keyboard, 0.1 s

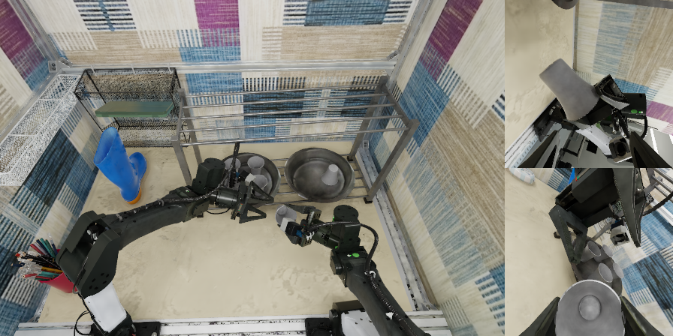R 87 695 381, -79 23 57, 31 -66 69, 60. L 29 665 394, 96 27 -11, 28 -95 14, 68. Camera 885, -1 78 63, 100 1 0

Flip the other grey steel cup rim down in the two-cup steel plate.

R> x7 L> f2 k1
